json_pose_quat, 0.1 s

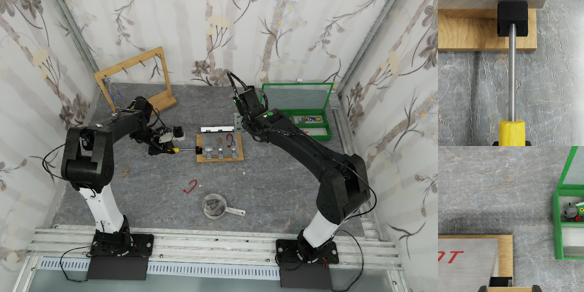R 399 -97 193, 66 5 -75, 8 -100 0, 30. L 345 180 63, 4 -57 -82, -100 -8 1, 16. Camera -149 -6 903, 53 0 -85, 3 -100 1
{"right": {"position": [0.399, -0.097, 0.193], "rotation": [0.014, -0.935, -0.040, -0.352], "gripper": 0.030}, "left": {"position": [0.345, 0.180, 0.063], "rotation": [0.206, 0.701, -0.648, 0.218], "gripper": 0.016}}

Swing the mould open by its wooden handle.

{"right": {"position": [0.457, -0.091, 0.205], "rotation": [0.015, -0.909, -0.038, -0.416], "gripper": 0.000}, "left": {"position": [0.346, 0.165, 0.062], "rotation": [0.205, 0.701, -0.647, 0.218], "gripper": 0.000}}
